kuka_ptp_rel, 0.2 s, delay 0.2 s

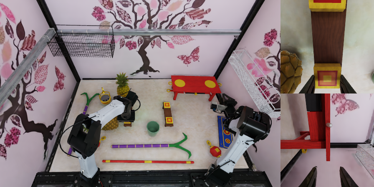R joints -35 126 51 75 -39 -90, 472 -505 116, 100 8 0, 0 1 100, 41. L joints -28 104 77 -54 -5 -28, 328 139 70, 17 -1 -99, -1 -100 0, 41. Camera -118 65 880, 63 -1 -77, -1 -100 0

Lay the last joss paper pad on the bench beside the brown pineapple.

R: GRIP(39.5)
L: PTP_REL {A1 -0.04, A2 -0.09, A3 -0.11, A4 0.25, A5 -0.28, A6 0.00}
L: GRIP(39.7)
